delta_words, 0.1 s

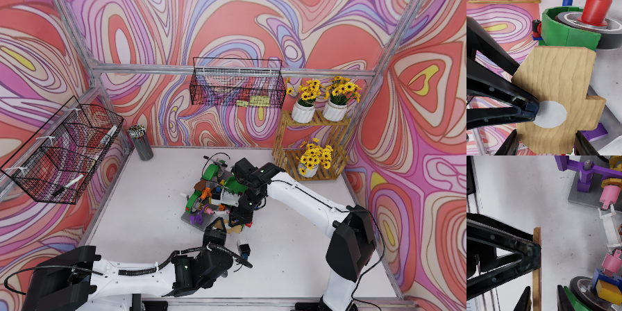R 12 662 330, -45 87 -17, 19 28 94, 22. L -32 674 318, 17 28 94, -10 96 -27, 47. Camera 818, 2 72 70, 100 -2 0

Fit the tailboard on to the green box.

R left 3 near 5 tipaway 0 open 1 L tipaway 0 close 45
